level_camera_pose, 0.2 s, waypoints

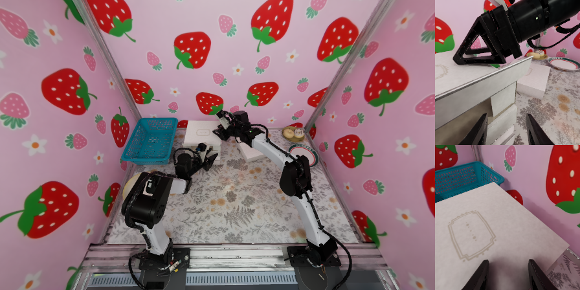R -4 610 616, -72 43 55, 60 -1 80, 45. L -28 649 483, 69 10 72, 72 0 -69, 44. Camera 798, 0 77 64, 100 0 0
R499652404428543555560499580045 L493662371569510572572500431044

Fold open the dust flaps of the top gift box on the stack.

R499655404429546554561500579046 L493662371569509572572500431047
